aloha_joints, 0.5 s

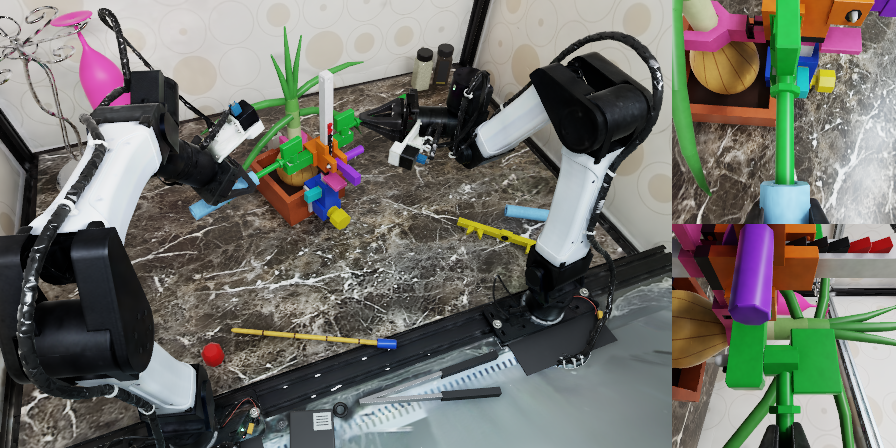R joints 6 102 41 62 -62 -90, 380 -117 195, 38 92 1, -2 -1 100, 9. L joints -16 82 71 -53 33 46, 295 134 199, 22 -61 -76, -93 -36 3, 23. Camera -237 166 730, 59 -21 -78, -34 -94 0
[-0.274, 1.429, 1.236, -0.918, 0.574, 0.804, 0.25, 0.102, 1.774, 0.707, 1.080, -1.080, -1.579, 0.10]

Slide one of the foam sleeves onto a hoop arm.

[-0.336, 1.491, 1.283, -0.872, 0.560, 0.756, 0.00, 0.102, 1.774, 0.707, 1.080, -1.080, -1.579, 0.00]
